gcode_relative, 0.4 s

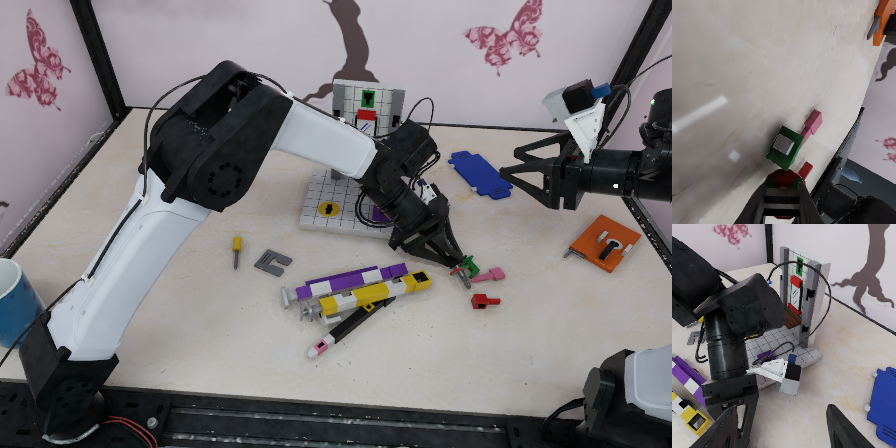R 319 -234 193, 52 79 -31, 84 -55 0, 59. L 286 -172 30, -26 -74 -62, -7 -63 77, 22. Camera -193 5 543, 72 2 -69, 5 -100 3

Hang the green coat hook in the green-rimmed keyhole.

T1 G91 G1 X0.0 Y0.0 Z0.0 A0.0 B0.0 C0.0 S59.2
T2 G91 G1 X-24.8 Y5.8 Z32.6 A-2.3 B-26.2 C-15.8 S0.0
